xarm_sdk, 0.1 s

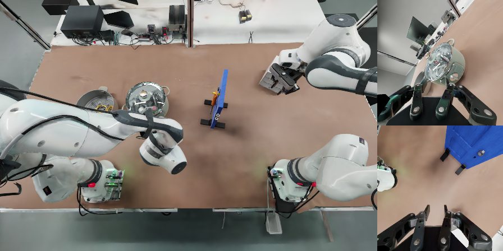R 383 -418 281, 0 0 -100, 86 51 0, 40. L 257 221 184, 76 45 -47, -6 -68 -73, 54. Camera -51 22 935, 35 1 -94, 0 -100 -1
right.set_servo_cartesian([382.7, -418.0, 280.7, -179.8, -0.1, 120.6])
right.set_gripper_position(397)
left.set_servo_cartesian([256.5, 221.0, 184.3, -122.9, -29.2, -41.7])
left.set_gripper_position(529)

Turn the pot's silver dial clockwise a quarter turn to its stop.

right.set_servo_cartesian([382.7, -418.0, 280.6, -179.8, -0.2, 120.6])
right.set_gripper_position(399)
left.set_servo_cartesian([257.5, 205.3, 146.8, -111.3, -22.5, -53.2])
left.set_gripper_position(534)
